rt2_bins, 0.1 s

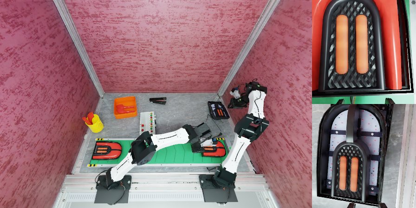R 452 -496 165, 28 15 -95, 5 -99 -14, 23. L 169 -218 103, -3 -46 -89, -100 2 2, 40. Camera -120 67 892, 64 -1 -77, -1 -100 1

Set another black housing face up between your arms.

0 128 128 128 128 127 128 195 128 127 131 128 128 128 144
